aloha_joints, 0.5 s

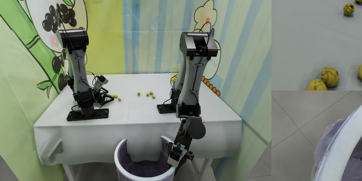R joints 169 107 19 38 20 20, -298 -111 -55, -53 45 -72, 63 78 2, 18. L joints 27 81 9 -27 67 101, 149 132 21, 36 -85 -38, -92 -39 -1, 92. Camera -584 57 457, 87 -10 -49, -12 -99 0
[0.474, 1.420, 0.154, -0.471, 1.174, 1.765, 1.00, 2.943, 1.871, 0.331, 0.672, 0.346, 0.345, 0.20]

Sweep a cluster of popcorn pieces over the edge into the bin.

[0.267, 1.546, 0.182, -0.389, 1.210, 1.752, 1.00, 2.931, 1.833, 0.310, 0.686, 0.369, 0.310, 0.00]
